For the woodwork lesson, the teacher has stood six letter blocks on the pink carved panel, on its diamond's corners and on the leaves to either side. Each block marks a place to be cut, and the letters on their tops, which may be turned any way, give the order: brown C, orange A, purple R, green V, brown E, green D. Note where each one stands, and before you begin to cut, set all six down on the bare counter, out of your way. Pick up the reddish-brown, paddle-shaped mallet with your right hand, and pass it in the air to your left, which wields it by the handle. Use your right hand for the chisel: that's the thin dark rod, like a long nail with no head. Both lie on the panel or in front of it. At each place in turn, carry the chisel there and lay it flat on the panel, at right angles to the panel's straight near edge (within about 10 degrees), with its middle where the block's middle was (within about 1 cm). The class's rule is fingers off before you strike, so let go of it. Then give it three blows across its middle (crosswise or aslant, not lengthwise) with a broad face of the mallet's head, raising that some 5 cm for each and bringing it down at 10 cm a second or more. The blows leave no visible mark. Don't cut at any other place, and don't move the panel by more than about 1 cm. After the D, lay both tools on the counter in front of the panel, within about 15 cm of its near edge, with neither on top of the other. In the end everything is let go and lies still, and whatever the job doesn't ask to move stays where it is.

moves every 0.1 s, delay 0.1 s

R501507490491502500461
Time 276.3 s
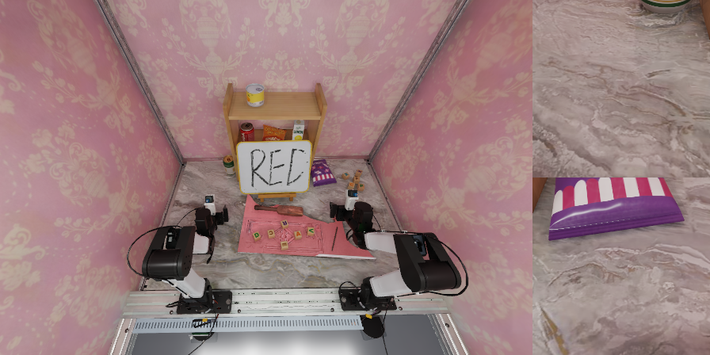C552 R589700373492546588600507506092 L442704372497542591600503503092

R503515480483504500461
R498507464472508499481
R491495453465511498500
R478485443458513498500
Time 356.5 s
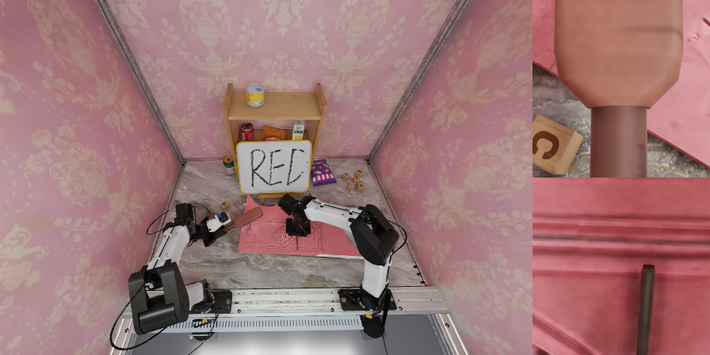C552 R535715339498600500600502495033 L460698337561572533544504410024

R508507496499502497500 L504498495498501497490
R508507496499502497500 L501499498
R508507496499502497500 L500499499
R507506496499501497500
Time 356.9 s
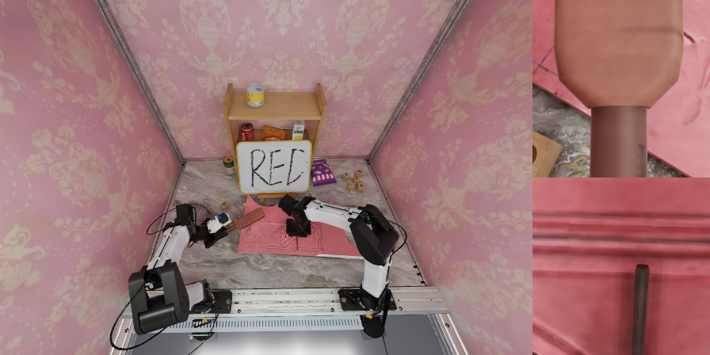C552 R536716338498600500600502494033 L461697336564571531543501410024

R505504498
R503502499
R502501499
R502501499
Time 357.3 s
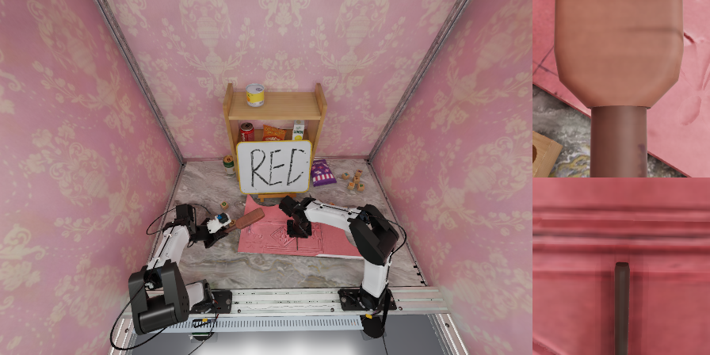C552 R537717338500600499600500493033 L461697336564571531543501410024

R502501499
R502501499
R502501499
R502501499
R502501499
R502501499
R502501499
R502501499
R502502499500500499478
R502503499500500499478
R501503499499500499488
R501503498
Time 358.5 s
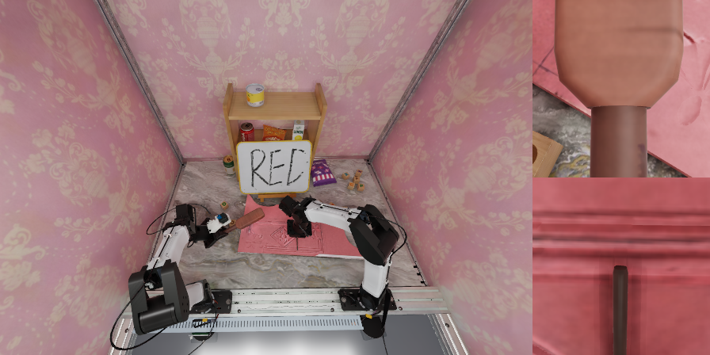C552 R537717338500600500600500493012 L461697336564571531543501410024

R501503498499500499488
R501503498499500499488
R501501498
R501501498
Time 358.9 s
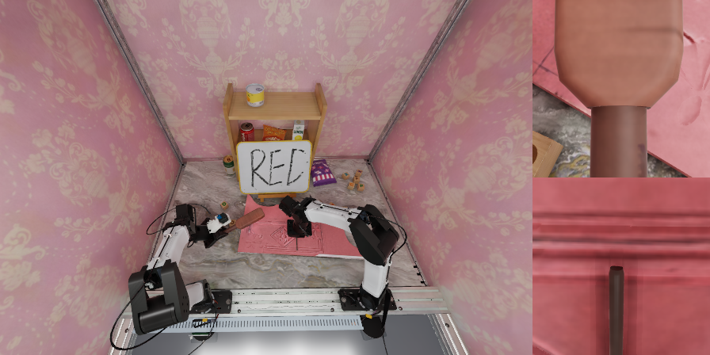C552 R537717338500600500600500493004 L461697336564571531543501410024

R501501498
R502499496498500498497
R504498494497500498497
R502487497496500497497
R499476500496500497497
R482473518498500499497
R464472537502500503497
R457484544503500505497
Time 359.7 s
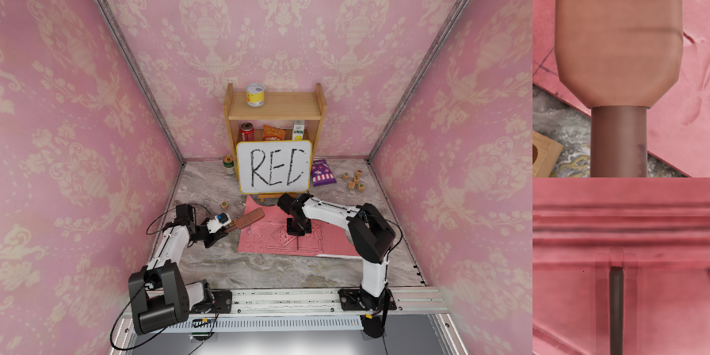C552 R534712343503600498600496494004 L461697336564571531543501410024

R461496539502500504497
R476503523
R486503513
R493497505
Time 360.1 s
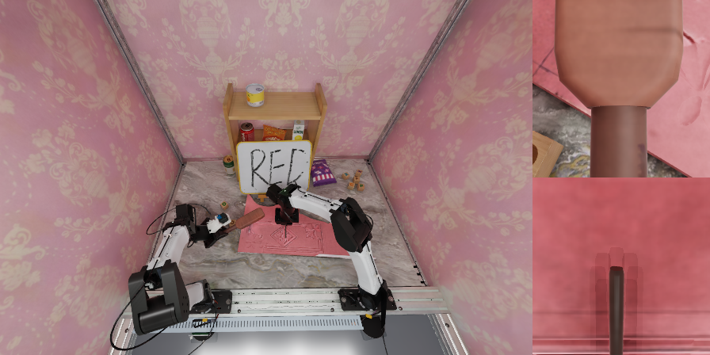C552 R525716351503600498600497494004 L461697336564571531543501410024

R493492506501500503497
R492491506501500503497
R492491506501500503497
R492490507502500504497
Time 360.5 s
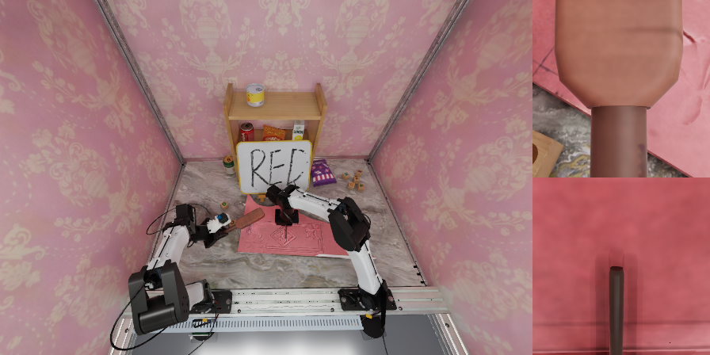C552 R525716351504600498600496494004 L461697336563571531543501410024

R492490507502500504497
R492490507502500504497
R492490506502500504497
R494493504501500503497
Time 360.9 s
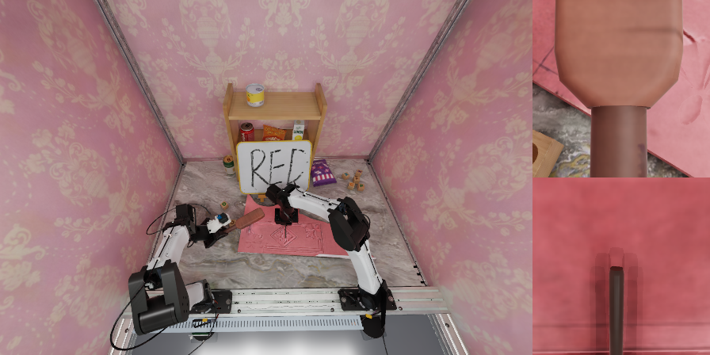C552 R524715352502600499600497493004 L461697336563571531543501410024

R496496501
R497497499
R498498499
hold
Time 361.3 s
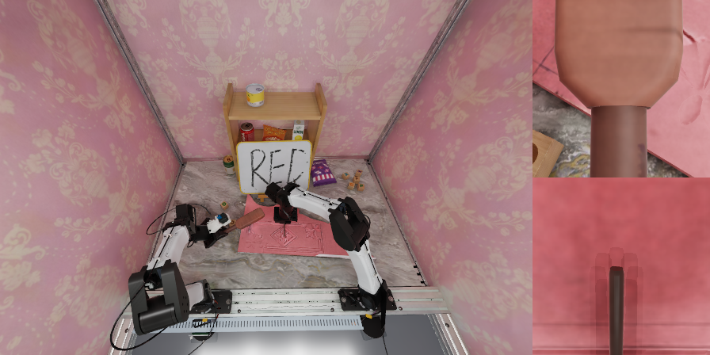C552 R524714353501600499600499493004 L461697336563571531543501410024

hold
hold
hold
hold
R500499500500500500531
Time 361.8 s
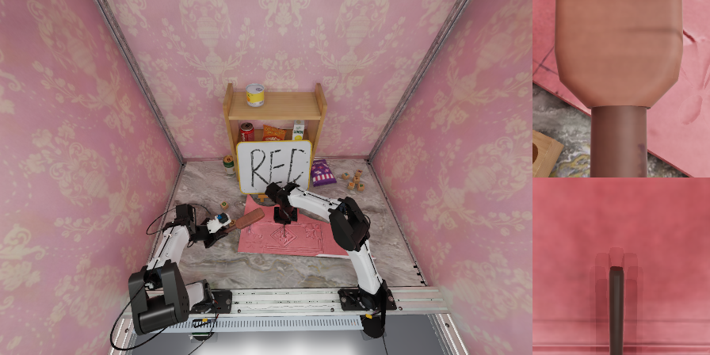C552 R523714353501600499600499493004 L461697336563571531543501410024

R500499500500500500531
R499493500501499502521
R497487501501498504500
R506473502502496512500
